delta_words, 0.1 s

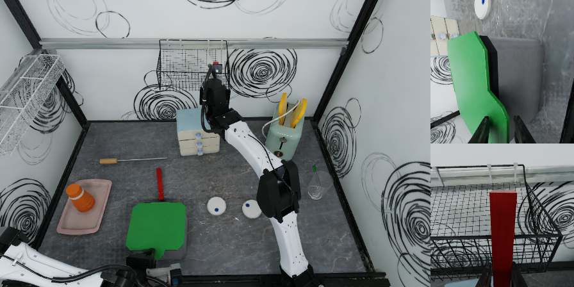R 2 559 732, -2 16 99, 100 6 1, 18. L -178 771 206, 16 65 74, -1 75 -66, 27. Camera 895, 1 77 63, 100 -1 0

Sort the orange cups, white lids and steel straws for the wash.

R close 18 L right 3 up 3 away 6 tipaway 6 ccw 1 tipright 1 close 1
